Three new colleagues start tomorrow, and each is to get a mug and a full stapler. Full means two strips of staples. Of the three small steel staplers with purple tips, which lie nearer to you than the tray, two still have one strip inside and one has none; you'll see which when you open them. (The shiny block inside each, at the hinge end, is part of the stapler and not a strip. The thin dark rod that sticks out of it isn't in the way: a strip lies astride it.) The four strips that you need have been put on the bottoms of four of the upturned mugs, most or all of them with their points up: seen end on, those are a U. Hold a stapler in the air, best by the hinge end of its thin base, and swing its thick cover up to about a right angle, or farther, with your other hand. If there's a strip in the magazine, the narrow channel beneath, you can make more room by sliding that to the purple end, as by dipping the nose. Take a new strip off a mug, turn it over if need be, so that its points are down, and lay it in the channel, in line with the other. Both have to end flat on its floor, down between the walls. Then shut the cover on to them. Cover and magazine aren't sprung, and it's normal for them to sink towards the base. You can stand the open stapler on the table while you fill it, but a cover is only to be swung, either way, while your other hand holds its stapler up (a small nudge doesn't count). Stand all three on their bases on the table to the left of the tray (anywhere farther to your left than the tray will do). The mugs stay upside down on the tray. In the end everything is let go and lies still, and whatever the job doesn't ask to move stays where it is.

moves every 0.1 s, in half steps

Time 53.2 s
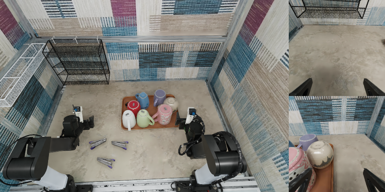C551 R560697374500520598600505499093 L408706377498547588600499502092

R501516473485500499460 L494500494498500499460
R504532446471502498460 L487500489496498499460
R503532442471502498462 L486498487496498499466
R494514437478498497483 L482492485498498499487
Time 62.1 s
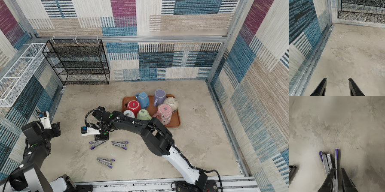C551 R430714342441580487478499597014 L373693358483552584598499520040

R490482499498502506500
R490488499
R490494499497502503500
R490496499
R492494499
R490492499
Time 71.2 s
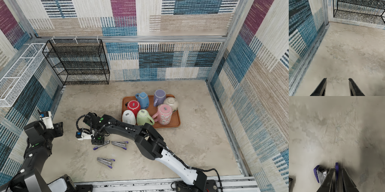C551 R427721340457590495488500599016 L378693358488553584598494518040

R485514499
R487508500
R492502499
R491498501
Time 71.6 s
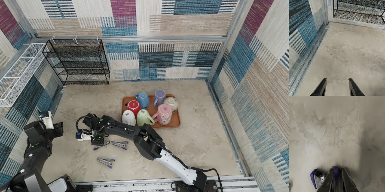C551 R427723339457590495488500599016 L378693358488553584598494518040

R493498502499500502493
R493498502499500502493
R494498500499500502491
R501500498498500499493
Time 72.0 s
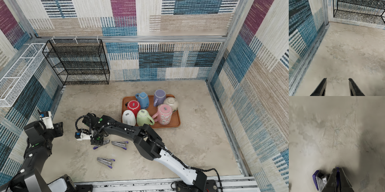C551 R426722340456590495488500599006 L378693358488553584598494518040

R501502498498500499495
R501502496498500499495
R501502498498500499495
hold
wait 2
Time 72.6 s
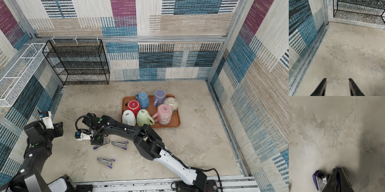C551 R426722340456590495488500599006 L378693358488553584598494518040

hold
R501488498499500502495
R501476498
R501464496501502504495
R501450496502502507495
R499452497502502507495
R499452497502502507495
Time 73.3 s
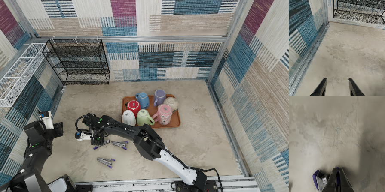C551 R426722340457590495488500599006 L378693358488553584598494518040

R498452499502502507495
R498452499502502507495
R498452499502502507495
R498452499502502507495
R496456501503500510495
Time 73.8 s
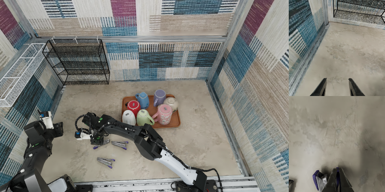C551 R426720339457590495489500599006 L378693358488553584598494518040

R496470501502500507495
R496490501
R493506502
R495510502
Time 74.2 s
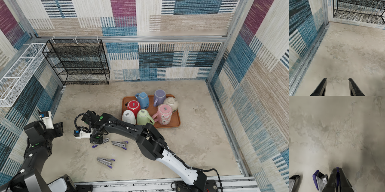C551 R426715339454589496489499599006 L378693358488553584598494518040

R495510502
R495510502
R497510503
R497512501
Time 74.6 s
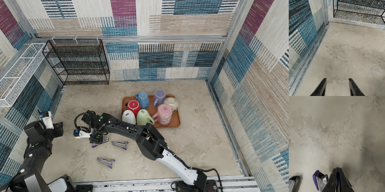C551 R426715339453588496489499599006 L378693358488553584598494518040

R497512501
R499512502
R500512500
R500512500
R502510501
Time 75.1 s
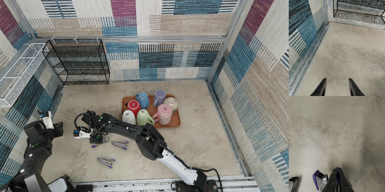C551 R426716339453588496489499599006 L378693358488553584598494518040

R500506500
hold
hold
hold
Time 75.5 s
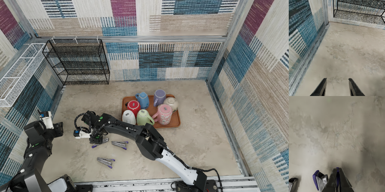C551 R425716339453588496489499599006 L378693358488553584598494518040

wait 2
R502482501499502502496 L519498494500502494500
R499462502 L539498486502504488500
R506444515494516511496 L560492480504506482500
R510432527487530519496 L576490476505508479500
R529440533480540521496 L586490472507508475500
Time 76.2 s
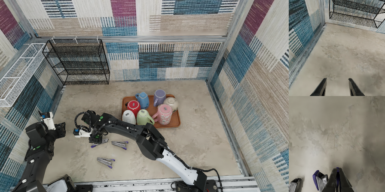C551 R425714339452588495493501600006 L384690356491551586598489517040

R534420543481546525496 L589492469506508470500
R530402555483550530496 L589492469507506468500
R525394555484552533496 L587492469507504468500
R524402548483552532496 L584494470506502470500
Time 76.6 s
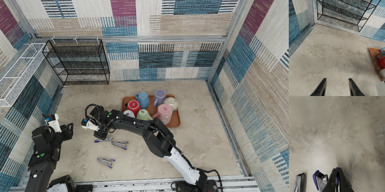C551 R432709345445583498519514597006 L400685352504544590596474509040

R527412543481550530496 L578494470506498470500
R529418544481550530496 L570492474505496472500
R531418545482550528496 L566492474505494472500
R532416547482552528496 L563486477510492472500
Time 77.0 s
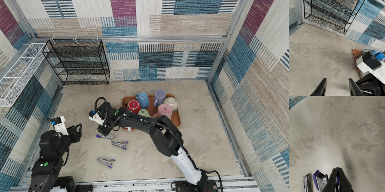C551 R437704349439579504540527588006 L415679347514536592592461501040

R532414547481552530496 L558488478510490472500
R535414546483552530496 L558482478512490470500
R537416547484552528496 L555476481514488471500
R537418547484552528496 L555472483515488469500
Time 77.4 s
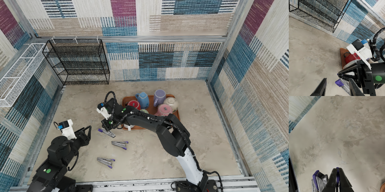C551 R442699354434575510557540572006 L429677343523529593586449494040

R536418548485552526496 L551464486518486466500
R529430540492542523496 L525466494516484472500
R530432542493542521496 L527464495516486472500
R534434541493544519496 L536466493514488471500
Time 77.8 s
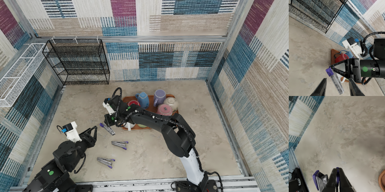C551 R445694357432571516566551556006 L438672340527520594579439490040

R531438538496538518496 L541474491513494475500
R538432543495542520496 L548478491510496476500
R538432543495542520496 L540480495510494476500
R535434540496538518496 L542482494510496478500
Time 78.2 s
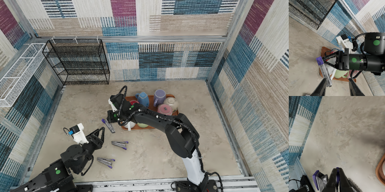C551 R449691361432570522572557540006 L449670338532514594572433485040

R535432540496538518496 L536488500506494483500
R536436538496538518496 L527490507503492486500
R536438536496538518496 L526492509501492490500
R531442532501530515496 L518486508503494491500
